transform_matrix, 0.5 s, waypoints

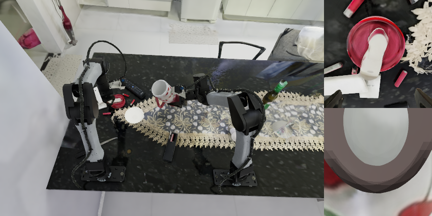R 387 4 104, 9 94 -34, 96 2 29, 77. L 389 345 79, -2 0 -100, -89 -46 1, 93. Camera -176 44 892, 53 0 -85, 3 -100 2
right matrix: -0.276 0.957 0.087 0.387 0.354 0.017 0.935 0.004 0.893 0.289 -0.344 0.104; gripper: 0.077
left matrix: 0.465 -0.885 -0.018 0.389 -0.885 -0.465 0.004 0.345 -0.012 0.014 -1.000 0.079; gripper: 0.093

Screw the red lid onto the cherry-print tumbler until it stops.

right matrix: -0.277 0.957 0.086 0.387 0.354 0.018 0.935 0.004 0.894 0.289 -0.343 0.104; gripper: 0.036
left matrix: 0.465 -0.885 -0.014 0.399 -0.885 -0.465 0.003 0.333 -0.009 0.011 -1.000 0.035
